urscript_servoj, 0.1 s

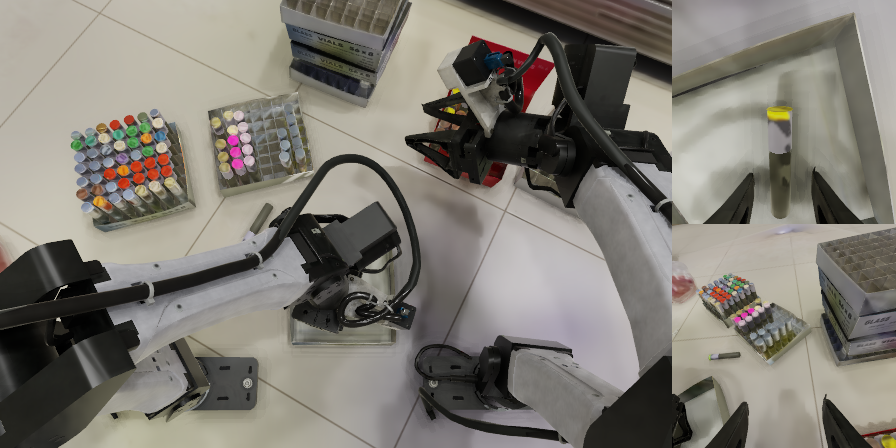R joints -6 73 47 -27 -57 -41, 301 -105 193, 41 80 -43, 86 -50 -12, 50. L joints -57 86 41 -40 8 53, 111 4 18, -7 -14 -99, -94 34 2, 39. Camera 4 1 710, 31 1 -95, 0 -100 -1
servoj([-0.1104, 1.2748, 0.8118, -0.4685, -0.9986, -0.7115]) # right
rq_move(117) # right
servoj([-0.9935, 1.5072, 0.7069, -0.6936, 0.1426, 0.9244]) # left
rq_move(145) # left

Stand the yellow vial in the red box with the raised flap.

rq_move(132) # right
servoj([-0.9885, 1.5057, 0.7053, -0.6931, 0.1421, 0.9214]) # left
rq_move(237) # left
